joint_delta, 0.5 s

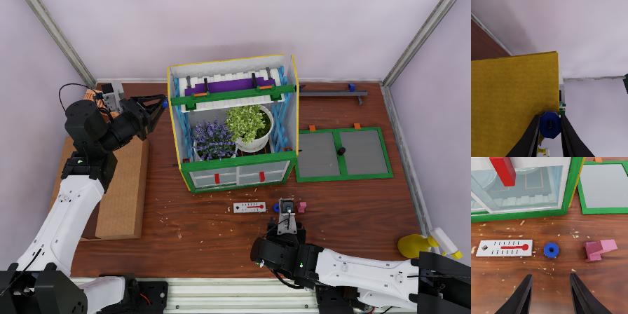R joints 71 77 29 -22 45 62, 188 -118 52, 75 1 -67, 2 -100 0, 46. L joints 0 80 61 8 41 -74, 425 188 312, 73 -67 -15, 1 -21 98, 26. Camera 9 11 875, 42 0 -91, -2 -100 -1

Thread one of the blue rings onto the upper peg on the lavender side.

R500500500500500500501 L496500498504494498518
